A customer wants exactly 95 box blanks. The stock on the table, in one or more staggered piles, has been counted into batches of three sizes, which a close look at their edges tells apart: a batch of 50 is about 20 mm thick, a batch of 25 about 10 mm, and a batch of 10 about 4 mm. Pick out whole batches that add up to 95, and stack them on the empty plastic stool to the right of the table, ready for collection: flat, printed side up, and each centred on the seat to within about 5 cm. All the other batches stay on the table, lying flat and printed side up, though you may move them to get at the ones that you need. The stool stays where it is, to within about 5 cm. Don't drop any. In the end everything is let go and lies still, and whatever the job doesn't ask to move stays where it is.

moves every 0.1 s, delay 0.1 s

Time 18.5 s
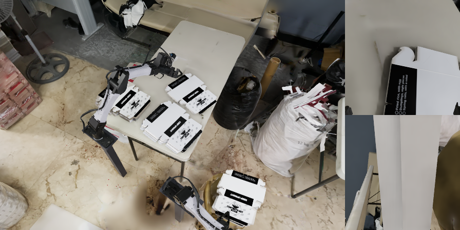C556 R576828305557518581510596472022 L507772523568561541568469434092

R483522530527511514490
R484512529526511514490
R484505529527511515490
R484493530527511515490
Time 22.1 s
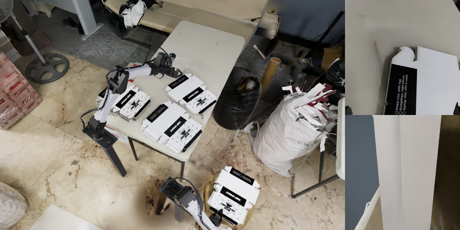C556 R571851313563505577497600496022 L507772523568561541568469434092

R500510499493500505512
R501504498491500513525
R502506497487496520515
R503506498483497532521
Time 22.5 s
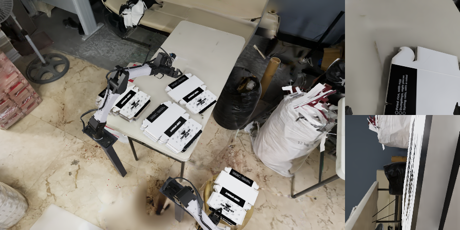C556 R571853314568512573501599483045 L507772523568561541568469434092

R503509499478500541514
R501516498479503544514
R499524494480506541508
R494527481482507529500
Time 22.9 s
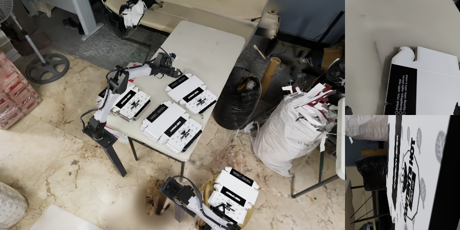C556 R572851317557542571478591464069 L507772523568561541568469434092

R493523469484506518500
R493518457484504509500
R491516451483503504500
R495514451482500499500
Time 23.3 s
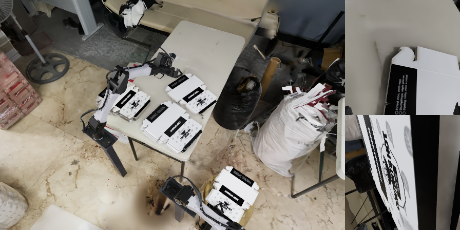C556 R566853316549554569457583465071 L507772523568561541568469434092

R498513455481498497500
R502514462481496497500
R502520467480496500500
R502523471481496502500
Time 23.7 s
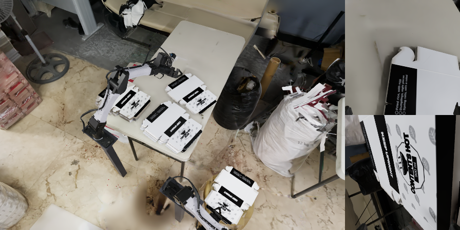C556 R564850312553552568459585467071 L507772523568561541568469434092

R501524473482497504500
R501524473482497504500
R501524473482497505500
R499523476484497506500
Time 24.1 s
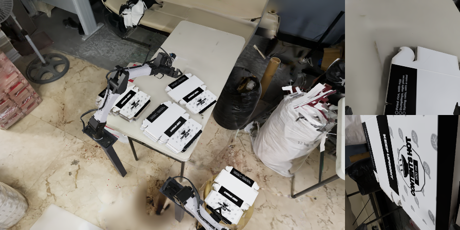C556 R565850310554552567462585464071 L507772523568561541568469434092

R495520482487497508500
R492517489490498508500
R492514493492498507500
R492510496495498507500
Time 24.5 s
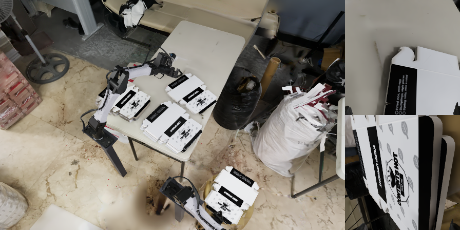C556 R566854306553558562462582456071 L507772523568561541568469434092

R493507498497499506500
R496505498498499504500
R498503500
hold
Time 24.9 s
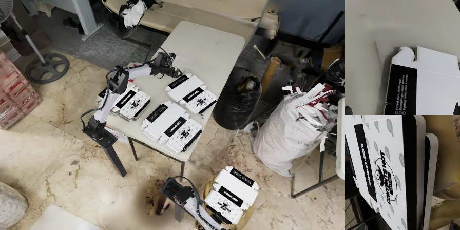C556 R564856305549563560459578452071 L507772523568561541568469434092

hold
hold
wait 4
R502484501
R504469501
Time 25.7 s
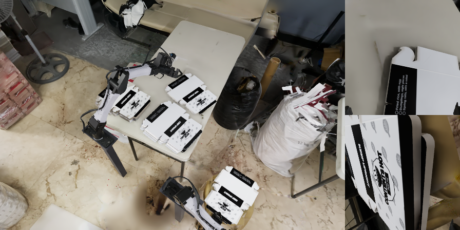C556 R564856304549563560458577452071 L507772523568561541568469434092

R523451499502498496500
R538442503506497494500
R556442508510495491469
R566445511513495490469
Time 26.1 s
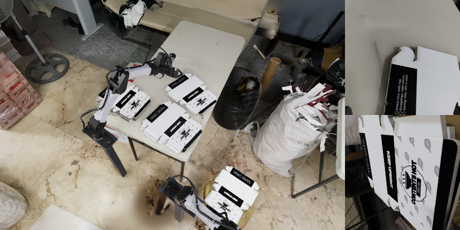C556 R572841303548561563462579452063 L507772523568561541568469434092

R573448513514495490486
R575447517515495490500
R572447526516494491500
R570448533516493493500
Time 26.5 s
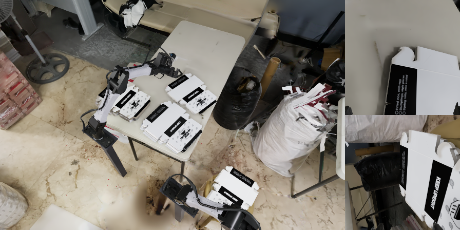C556 R596826307548549573475587458041 L507772523568561541568469434092

R564450545517491495500
R560451552516489496500
R551455562515488497500
R545458567514486497500
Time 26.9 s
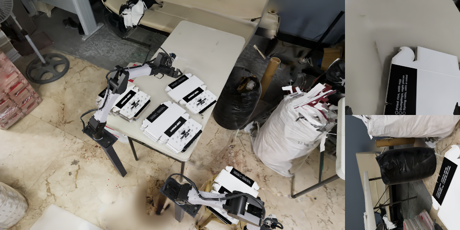C556 R617812322541535584486594468041 L507772523568561541568469434092

R531465575514485501500
R523471579512484502500
R509480584511483505500
R499487585509482506500
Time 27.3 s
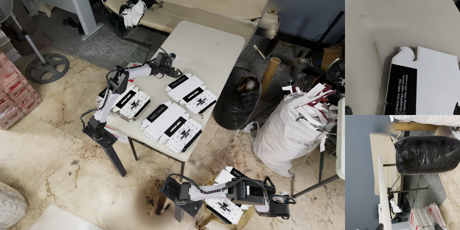C556 R629799348527524593498597476041 L507772523568561541568469434092

R487497585507482508500
R479504583505482508500
R472507582504481507500
R468507580503481506500
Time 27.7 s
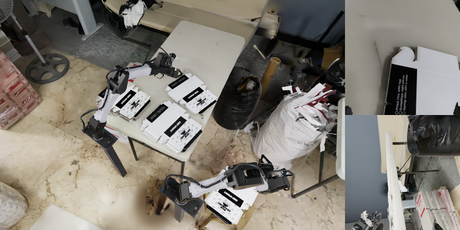C556 R625794377506518598501598482041 L507772523568561541568469434092

R463506577503482505500
R459505575503482504500
R455507572502482505500
R451508571502482506500
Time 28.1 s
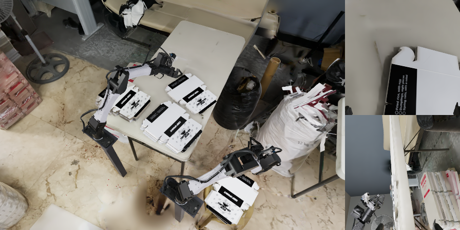C556 R612791404484515598504599486041 L507772523568561541568469434092

R447508568502482505500 L504509493499504502500
R443508565501482506500 L508519486497508504500
R440508560500483506500 L509528485497509504500
R439508556500483505500 L510535485497510504500
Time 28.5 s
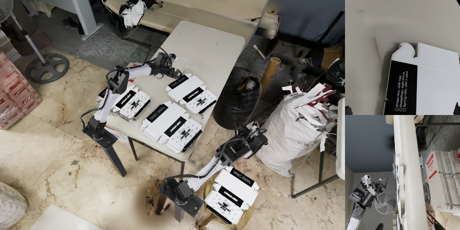C556 R594789428464511592505599490041 L507774522568563539567469433092

R445509547500485504500 L509536486498508503500
R451510539500487504500 L508533489499506502500
R463511527499491503500 L506526491499505501500
R473513519498494503500 L502527490498504502500
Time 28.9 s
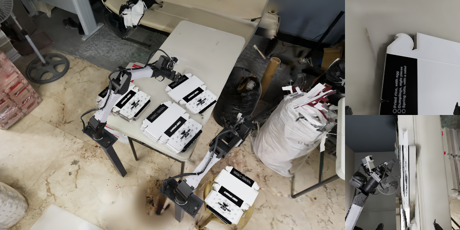C556 R575788443448509585504600492041 L509780520569564535565469430092

R486513511499497502500 L501528490498504503500
R494514506 L501527490498504503500
R498515503 L501525490498504503500
R499515502 L501523490498503503500
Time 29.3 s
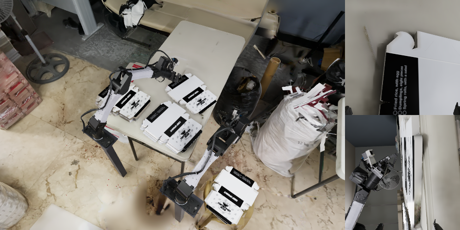C556 R570787447444508583503600492041 L509781520569564535564469430092

R499515502 L501522490498503502500
R499515502 L501522491498503502500
R499513501 L500521490497503503500
R499507501 L501520491497503503500
